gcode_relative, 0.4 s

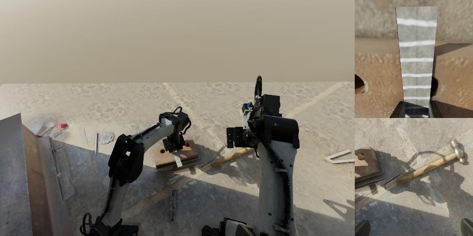R 275 -272 310, 47 -1 -88, 0 -100 1, 94. L 367 -8 58, 1 0 -100, 34 -94 0, 25. Camera -66 -60 825, 65 5 -76, 3 -100 -3

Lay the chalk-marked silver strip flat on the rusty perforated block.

T2 G91 G1 X0.2 Y0.0 Z5.7 A0.0 B0.0 C0.0 S65.2
